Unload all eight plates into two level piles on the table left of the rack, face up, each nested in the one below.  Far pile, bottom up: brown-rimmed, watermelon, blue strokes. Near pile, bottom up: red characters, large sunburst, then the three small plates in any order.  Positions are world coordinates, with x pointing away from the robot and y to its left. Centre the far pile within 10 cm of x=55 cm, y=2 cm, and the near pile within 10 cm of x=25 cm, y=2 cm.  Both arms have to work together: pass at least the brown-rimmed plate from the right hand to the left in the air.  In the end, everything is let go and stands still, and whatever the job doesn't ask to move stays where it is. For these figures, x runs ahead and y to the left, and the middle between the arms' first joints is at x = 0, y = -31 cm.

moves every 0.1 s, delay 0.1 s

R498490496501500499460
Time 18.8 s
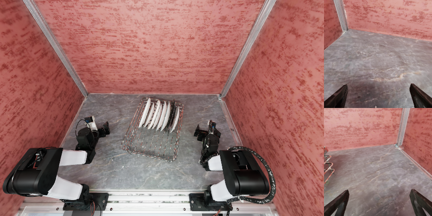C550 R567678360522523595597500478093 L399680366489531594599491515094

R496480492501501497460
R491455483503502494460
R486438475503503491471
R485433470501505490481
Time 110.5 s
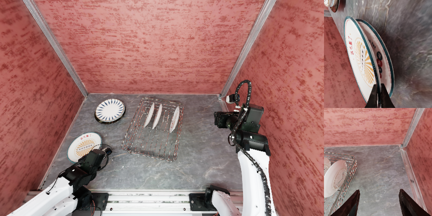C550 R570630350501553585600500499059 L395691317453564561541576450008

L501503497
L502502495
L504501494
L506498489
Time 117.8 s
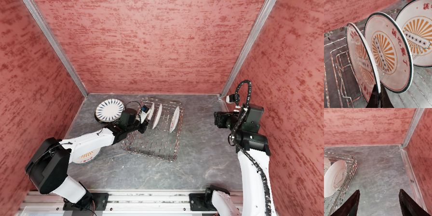C550 R570630350501553585600500499059 L477669365553556564575504435006

L499499499500500500495
L500488502503500496495
L501478506505500493495
L500466507506501487495
L501455508508502482495
L503444507508502481496
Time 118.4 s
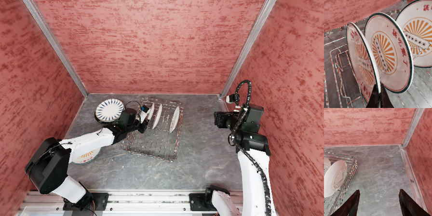C550 R570630350501553585600500499059 L477668365554556563576501435006

L505435503508502481496
L511417498512502484496
L516401495516503486496
L514387485522503488496
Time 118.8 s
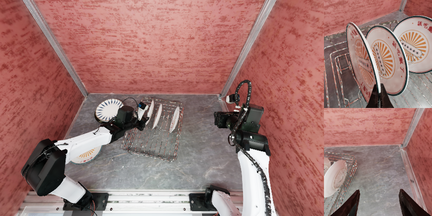C550 R570630350501553585600500499059 L477661366558551563576493436006

L509384474525503490496
L491397462523500497496
L476410459521496503496
L450439463514489514496
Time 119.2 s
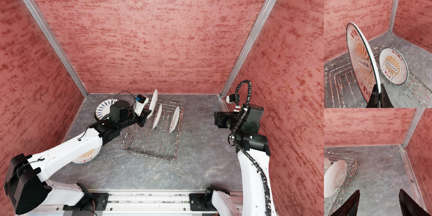C550 R570630350501553585600500499059 L482635357565536567572499431006

L431465467507484524496
L412491472500480534496
L401509473494478541496
L394519472491477545496
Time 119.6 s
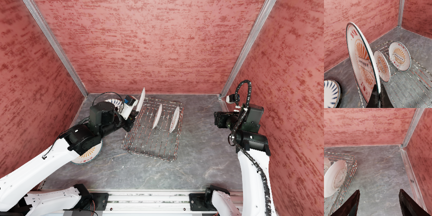C550 R570630350501553585600500499059 L465625346549545575577518439006

L390523470491476546496
L394529468492479545496
L399533467493481543496
L407545469494485541496
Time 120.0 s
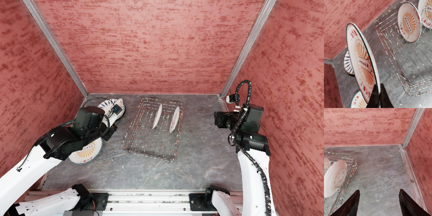C550 R570630350501553585600500499059 L441632338515565574575541449006

L414557470493487541496
L420561472493489539496
L424557474494490538496
L427551477497490536496
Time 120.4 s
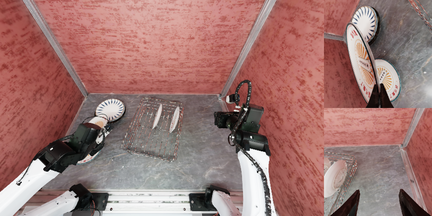C550 R570630350501553585600500499059 L414653327479573566559562449006

L430547480499491535496
L443542488501492530496
L454539493503493525496
L471532502506495517496
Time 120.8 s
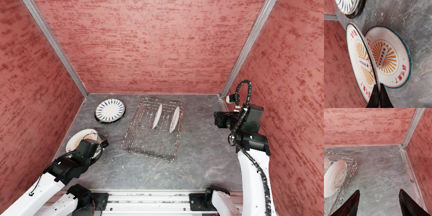C550 R570630350501553585600500499059 L396674318457569558543572446006

L481528506508496512496
L488519509509496508496
L489514509510495506496
L491508507509495504496
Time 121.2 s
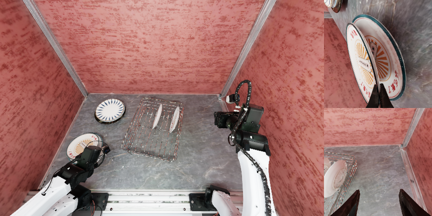C550 R570630350501553585600500499059 L394687318453566559537575445006

L491506504507495503496
L493504502505495501496
L495505499503495500496
L494504497502495500496
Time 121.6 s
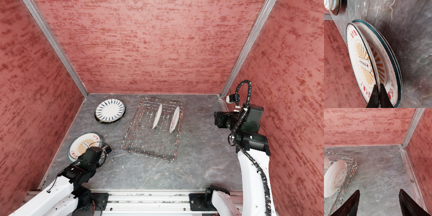C550 R570630350501553585600500499059 L394690320454564561537577448006

L493504496502496501496
L493504495501496501496
L493504495501497501496
L493504495500497502496
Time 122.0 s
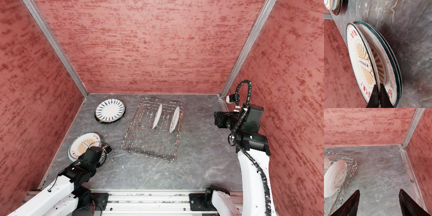C550 R570630350501553585600500499059 L394690321454564561539577449006

L493504495500497502496
L493505494500497502496
L493504495500497502496
L493505494500497502496
L493505494499497502496
L493504494500497502496
L493505494500497502496
L493505494500497502496
L492505494499497502496
L493505494499497502496
L493505494499497502496
L493505494499497502496
L493505494500497502496
L493504494500497502496
L493505494499497502496
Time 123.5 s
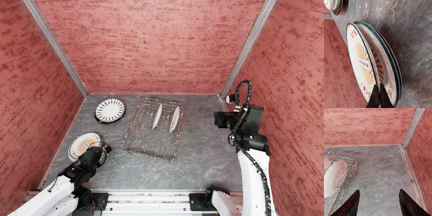C550 R570630350501553585600500499059 L394690321454564561539577449006

L493504494499497503496
L493504494499497503496
L493504494499497502496
L493503494499497502496
L493504494499497502496
L495504494498498502514
L497505494498499500512
L497504494498499500509
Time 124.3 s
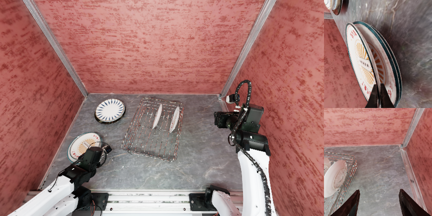C550 R570630350501553585600500499059 L394690321454564562539577450012

L497504494
L498504492497498501500
L499503490497498502500
L501500484497498502500
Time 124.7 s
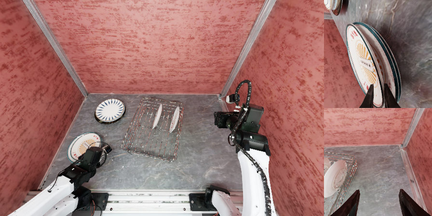C550 R570630350501553585600500499059 L395691321455564562540576449017

L503495480499497502500
L503484477499496503500
L503476475499495503500
L507461480498495497500
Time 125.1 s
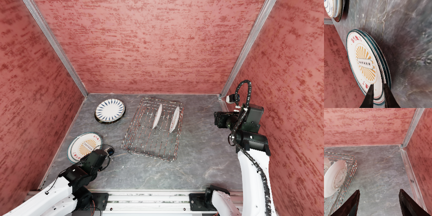C550 R570630350501553585600500499059 L400689318458565563540576448017

L510452484497496491500
L520445494496499481500
L531445500494503472500
L544454507492507467500
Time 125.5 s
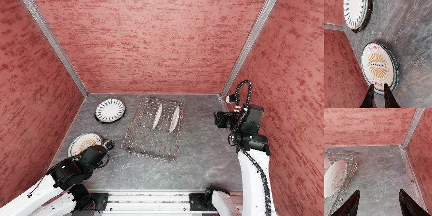C550 R570630350501553585600500499059 L409668319472567569553571453017

L553464512491510465500
L567487518490511466500
L577500524491511466500
L586507531494509466500
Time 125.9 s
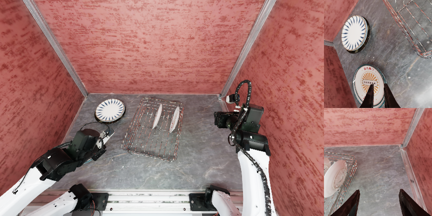C550 R570630350501553585600500499059 L425654326501574568569548446017

L590505536497507464500
L594500540499506462500
L594492543502505460500
L591490544503505462500
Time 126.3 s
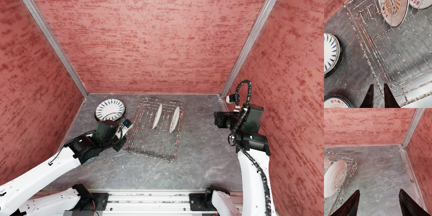C550 R570630350501553585600500499059 L451662337527575560575523438017

L588490543503505464500
L573491539504505472500
L560490536505504478500
L542487527506503484500
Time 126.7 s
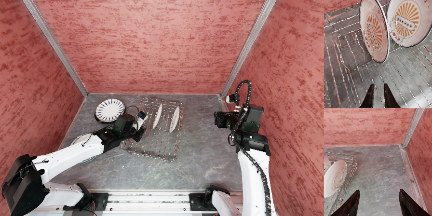C550 R570630350501553585600500499059 L474665350547565559577502436017

L530485520506503488500
L519486511505503492500
L512489505503502495500
L508493501502502497500
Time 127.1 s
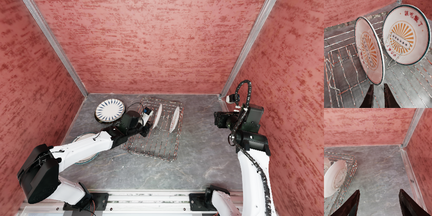C550 R570630350501553585600500499059 L482664357554557562576498435017

L506496499
L505497499
L504498499
L504498499
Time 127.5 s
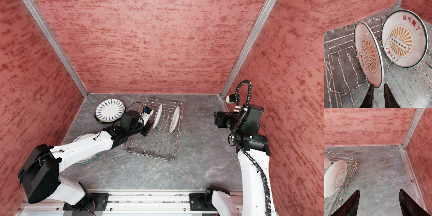C550 R570630350501553585600500499059 L483663357555556562576498435017

L504498499
L504499499
L503499499
L503499500
L502500500
L502500500
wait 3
L504502503499501499521
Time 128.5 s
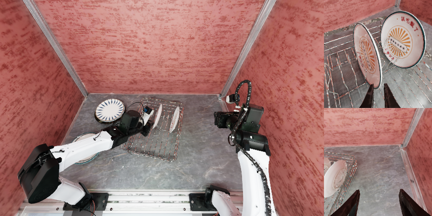C550 R570630350501553585600500499059 L483662357556555562576497435017

L507504506500500499521
L512509512500500499512
L514512515
L514511515
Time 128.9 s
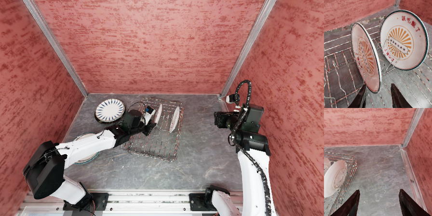C550 R570630350501553585600500499059 L486665359556556561575497434038

L512508512
L507501507
L504498504
L502496502
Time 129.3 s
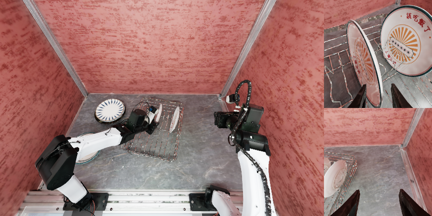C550 R570630350501553585600500499059 L489668363556556561575497434038

L501497501
hold
hold
hold
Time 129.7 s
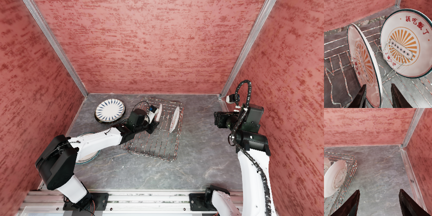C550 R570630350501553585600500499059 L489667363557555561575497434038

L500500500499499499462
L500500500498499498462
L500500500499499499485
hold
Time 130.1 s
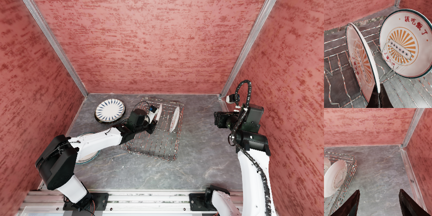C550 R570630350501553585600500499059 L490668363557555561575495434005

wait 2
L500489503502499496496
L501478506504500492496
L501465507505500486496
L501453508506501481496
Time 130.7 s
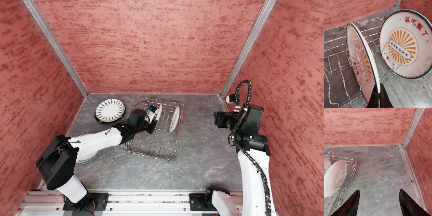C550 R570630350501553585600500499059 L490667363557555561575494435005

L503440505507502480496
L506429502508502481496
L510409495514503484496
L513390491519505486496
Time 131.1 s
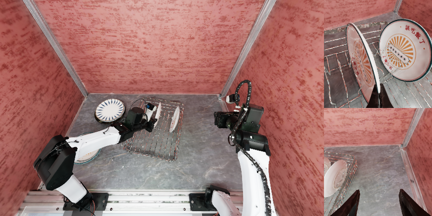C550 R570630350501553585600500499059 L489664364561552560576485436005

L509377479526508489496
L505375464530510492496
L484398455526508503496
L465421454522504513496
